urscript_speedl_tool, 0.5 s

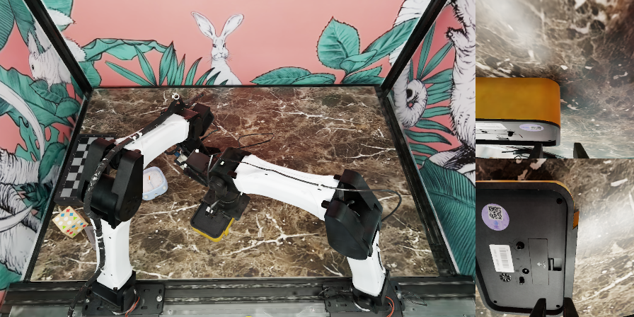R -29 748 288, -6 100 2, 87 6 -48, 13. L -62 767 391, 40 88 -25, 49 3 87, 24. Camera 836, 0 85 52, 100 0 0

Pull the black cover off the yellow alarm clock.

speedl(in_tool([0.000, 0.000, 0.002, -0.01, 0.00, 0.00]), a=5) # right
rq_move(221) # right
speedl(in_tool([-0.004, 0.000, 0.001, -0.01, 0.01, 0.01]), a=5) # left
rq_move(191) # left
